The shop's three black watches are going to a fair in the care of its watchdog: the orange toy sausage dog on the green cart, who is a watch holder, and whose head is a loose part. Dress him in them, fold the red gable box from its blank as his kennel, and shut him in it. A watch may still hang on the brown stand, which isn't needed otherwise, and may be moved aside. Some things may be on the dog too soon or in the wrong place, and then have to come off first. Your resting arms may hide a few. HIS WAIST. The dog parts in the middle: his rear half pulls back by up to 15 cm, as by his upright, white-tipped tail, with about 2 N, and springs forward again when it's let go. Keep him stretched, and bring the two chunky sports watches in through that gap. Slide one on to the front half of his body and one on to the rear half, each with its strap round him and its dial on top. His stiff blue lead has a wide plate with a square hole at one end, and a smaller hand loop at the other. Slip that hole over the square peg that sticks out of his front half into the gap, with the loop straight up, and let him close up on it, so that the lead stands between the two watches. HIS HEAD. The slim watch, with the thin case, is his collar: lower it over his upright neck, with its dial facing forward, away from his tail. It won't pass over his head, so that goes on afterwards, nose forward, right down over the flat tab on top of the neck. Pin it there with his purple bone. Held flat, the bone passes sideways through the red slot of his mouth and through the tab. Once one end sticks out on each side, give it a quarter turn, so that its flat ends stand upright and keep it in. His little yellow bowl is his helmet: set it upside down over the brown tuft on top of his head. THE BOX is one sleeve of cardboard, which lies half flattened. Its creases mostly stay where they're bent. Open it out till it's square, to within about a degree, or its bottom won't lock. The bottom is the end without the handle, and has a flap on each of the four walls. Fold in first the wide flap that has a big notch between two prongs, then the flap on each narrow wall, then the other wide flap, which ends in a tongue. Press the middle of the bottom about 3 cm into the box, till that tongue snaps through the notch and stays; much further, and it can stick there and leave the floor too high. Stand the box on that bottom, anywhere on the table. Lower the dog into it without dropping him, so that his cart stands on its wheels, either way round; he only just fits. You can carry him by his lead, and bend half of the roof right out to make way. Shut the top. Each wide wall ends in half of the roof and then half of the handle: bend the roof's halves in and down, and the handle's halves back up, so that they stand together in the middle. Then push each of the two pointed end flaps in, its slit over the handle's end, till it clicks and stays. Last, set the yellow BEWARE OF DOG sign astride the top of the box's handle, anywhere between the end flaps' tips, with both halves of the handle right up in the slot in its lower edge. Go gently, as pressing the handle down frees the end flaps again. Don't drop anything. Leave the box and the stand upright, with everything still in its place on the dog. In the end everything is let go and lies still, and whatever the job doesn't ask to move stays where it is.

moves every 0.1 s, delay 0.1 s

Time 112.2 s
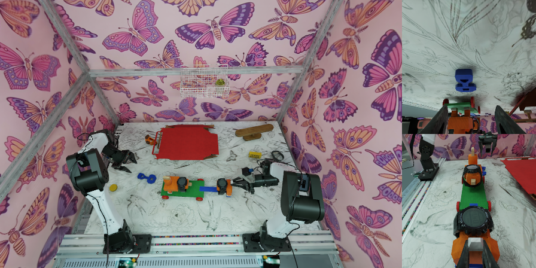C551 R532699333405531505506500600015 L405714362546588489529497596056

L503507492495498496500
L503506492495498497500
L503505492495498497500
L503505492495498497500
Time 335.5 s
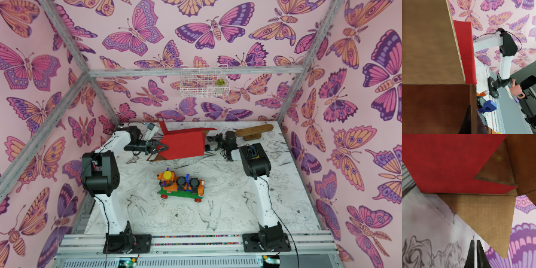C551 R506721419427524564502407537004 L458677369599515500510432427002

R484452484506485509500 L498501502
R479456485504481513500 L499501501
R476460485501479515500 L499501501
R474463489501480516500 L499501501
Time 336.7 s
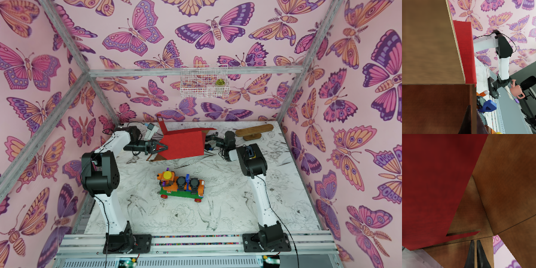C551 R496711414409501540516410540004 L457677369599515500511432427002

R503485490502495502500 L499501502
R516484487501495501500 L499501501
R529482486499495500500 L499501501
R537471488495493498500
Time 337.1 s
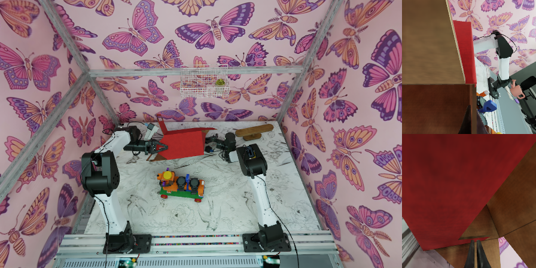C551 R497715409407503536514411544004 L457677369599515500511432427002

R542456492493492497500
R539451491490490495500
R533457485486487494500
R529468479481486493500
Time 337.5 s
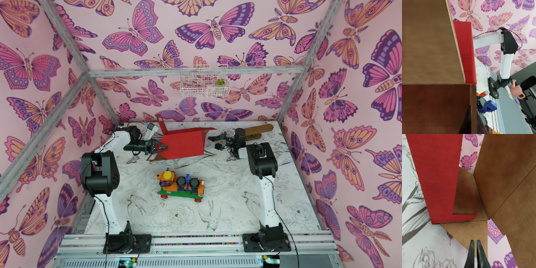C551 R511705408405510531508415552004 L457677369599515500511432427002

R528474478478485492500
R527466477479487493500
R526456474481488495500
R520444472485490497500
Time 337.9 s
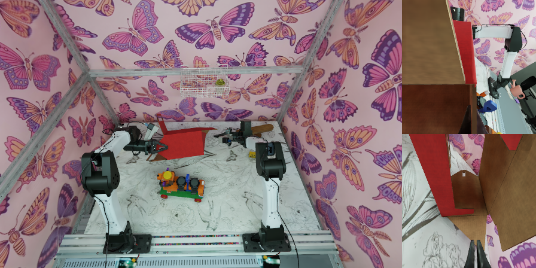C551 R518701407404522520496424565004 L457677369599515500511432427002

R516434472489493500500
R511432472492495502500
R508434473494496503500
R505442479496497503500
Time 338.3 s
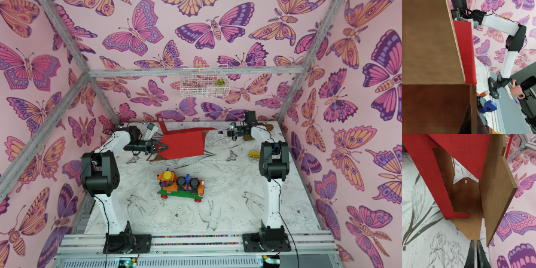C551 R521688403404526514491430570004 L457677369599515500511432427002

R505449484498497503500
R505460485498498504500
R505466487499499504500
R504473488499499504500
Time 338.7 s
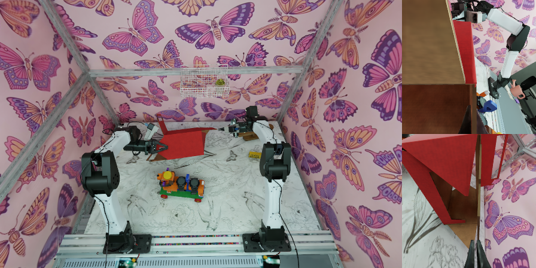C551 R522682402404526512490431571004 L457677369599515500511432427002

R504473489500499504500
R504473489500499504500
R504473489500499504500
R504473489500499504500
R504472489500499504500
R504472489500499504500
R504472489500499504500
R504472490501499504500
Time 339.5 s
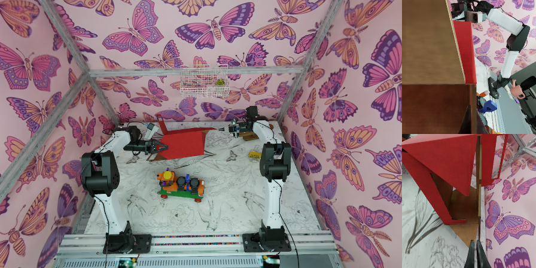C551 R522682402404527512490431572004 L457677369599515500511432427002

R504472490501499504500
R504472490501499504500
R504472490501499504500
R504472490501499504500
R504472490501499504500
R504472490501499504500
R503474491501499503500
R501482494
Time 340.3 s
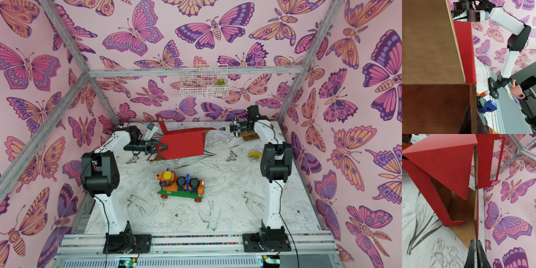C551 R523677400404525512491431572004 L457677369599515500511432427002

R500492497
R499498500
hold
hold
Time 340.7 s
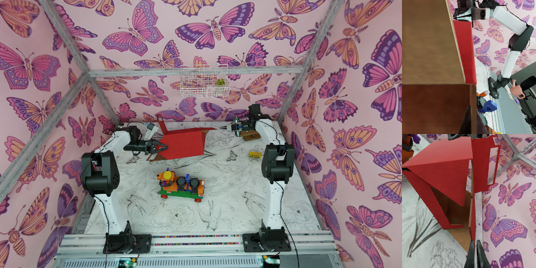C551 R523675399404524511491431572004 L457677369599515500511432427002

R499498501
R499498501
hold
hold
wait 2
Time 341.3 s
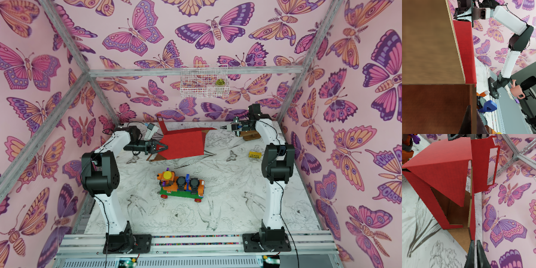C551 R523675399404524511491431572004 L457677369599515500511432427002

hold
R499502501
R500502501
R500503501
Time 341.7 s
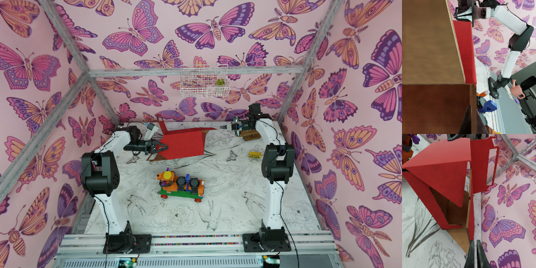C551 R523674399404524512491430571004 L457677369599515500511432427002

R499503500
R499505500
R500505500
R503511503495502502540
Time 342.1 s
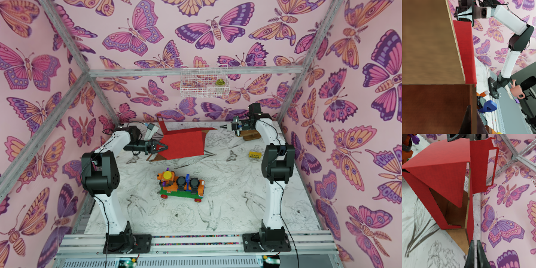C551 R523674399403523512491430571004 L457677369599515500511432427002

R506516505491504503540
R510525509484508505534
R513528512480511505514
R511526514479513506507
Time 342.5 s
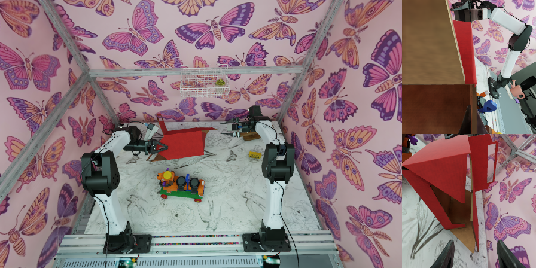C551 R525681400403522514498440580057 L457677369599515500511432427002

R507518516480513507500
R501513517481513507500
R497510518481514507500
R494510518481515506500
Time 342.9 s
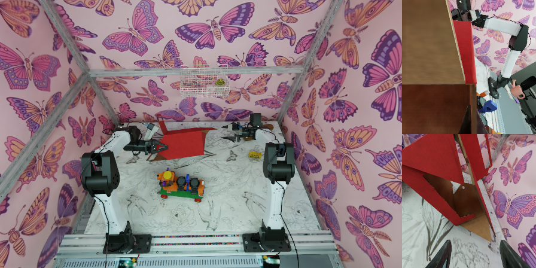C551 R526689403404518520511461591057 L457677369599515500511432427002

R493511519480516505500
R491511520481516505500
R490513520480516506500
R491519519479516506500
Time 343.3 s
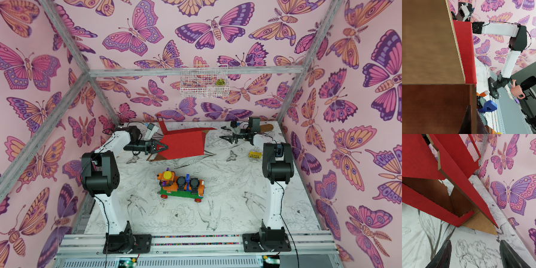C551 R524692407405518527524481595057 L457677369599515500511432427002

R492525519478517506500
R492531520476517506500
R491538520475517506500
R490541521475517505500
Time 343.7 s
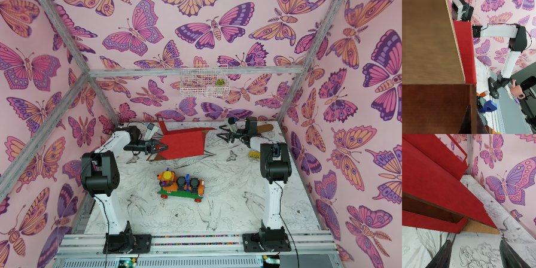C551 R521695411408518535535502594057 L457677369599515500511432427002

R489540522477516505500
R488536524481515504500
R488532527484514504500
R488526529488513503500
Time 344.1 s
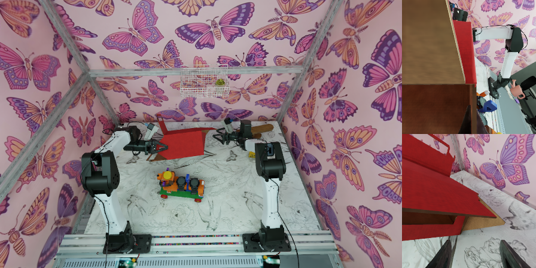C551 R516704415411522539544524587057 L457677369599515500511432427002

R488523529490512503500
R492520523493510502500
R494520520494509501500
R495520518494508501500
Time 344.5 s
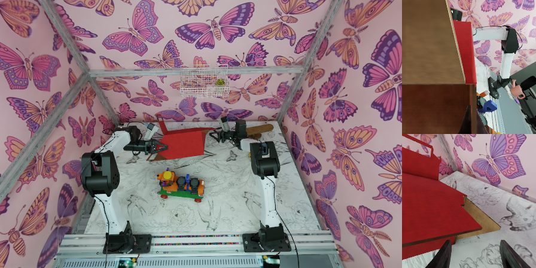C551 R513708420413523542548533581057 L457677369599515500511432427002

R494520518495508501500
R494521515495507500500
R496521510495506500500
R497521510496506500500
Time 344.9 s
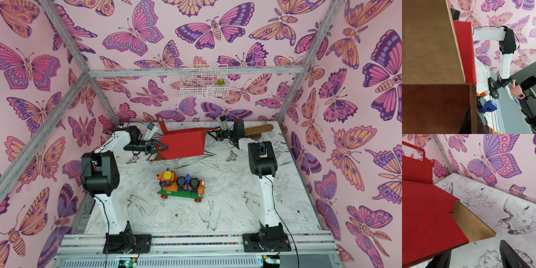C551 R511709424413524544550536579057 L457677369599515500511432427002

R497520511496506500500
R496521512496507500500
R495521512496506500500
R496520510496506499500
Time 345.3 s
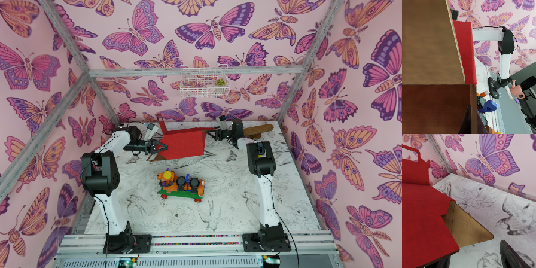C551 R510710425414524545551539577057 L457677369599515500511432427002

R498518509497505499500
R500517507498505499500
R501516506499505499500
R501517506499505499500
